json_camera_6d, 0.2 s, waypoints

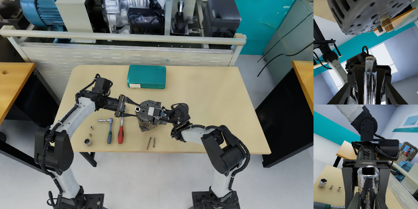R -79 24 816, -97 -21 -8, 21 -97 8, 19. L -96 26 855, 93 24 28, 22 -97 10, 46. Camera 948, 1 -56 -83
{"right": {"position": [-0.079, 0.024, 0.816], "rotation": [0.097, -0.062, -0.993, 0.208, -0.975, 0.082], "gripper": 0.019}, "left": {"position": [-0.096, 0.026, 0.855], "rotation": [-0.298, 0.030, 0.954, 0.225, -0.969, 0.101], "gripper": 0.046}}

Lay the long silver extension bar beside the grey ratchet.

{"right": {"position": [-0.079, 0.023, 0.816], "rotation": [0.096, -0.063, -0.993, 0.208, -0.975, 0.082], "gripper": 0.000}, "left": {"position": [-0.090, 0.025, 0.855], "rotation": [-0.311, 0.016, 0.950, 0.216, -0.972, 0.087], "gripper": 0.046}}
